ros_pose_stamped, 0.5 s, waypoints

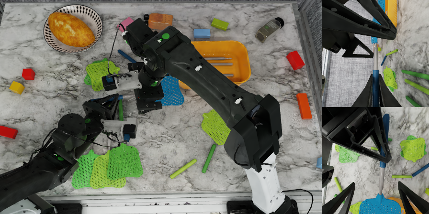R 309 44 146, -12 35 -93, 98 22 -4, 91. L 306 107 139, 83 -50 -26, -32 -5 -95, 12. Camera 6 -4 850, 36 -2 -93, -2 -100 2
right_pose: {position: {x: 0.3089, y: 0.0436, z: 0.1464}, orientation: {x: -0.617, y: -0.764, z: -0.104, w: 0.159}}
right_gripper: {position: 0.0910}
left_pose: {position: {x: 0.3060, y: 0.1068, z: 0.1394}, orientation: {x: -0.457, y: 0.647, z: -0.560, w: 0.242}}
left_gripper: {position: 0.0120}

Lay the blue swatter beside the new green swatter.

right_pose: {position: {x: 0.3174, y: 0.0369, z: 0.1465}, orientation: {x: -0.625, y: -0.761, z: -0.105, w: 0.136}}
right_gripper: {position: 0.0918}
left_pose: {position: {x: 0.3060, y: 0.1071, z: 0.1388}, orientation: {x: -0.458, y: 0.648, z: -0.559, w: 0.242}}
left_gripper: {position: 0.0000}
